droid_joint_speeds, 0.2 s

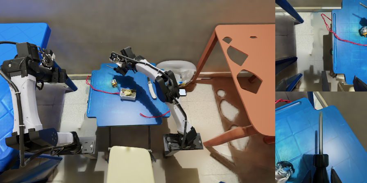R joints 34 140 121 -32 -16 -23, 487 77 74, 34 57 -75, 88 -47 4, 25. L joints 12 77 98 -85 6 11, 275 351 299, 46 -1 -89, -1 -100 0, 92. Camera -159 -20 910, 49 -3 -87, -4 -100 1

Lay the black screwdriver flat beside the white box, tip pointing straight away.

[0.00, 0.02, 0.02, 0.01, -0.01, 0.00, 0.90, 0.00, 0.00, 0.00, 0.00, 0.00, 0.00, 0.00]
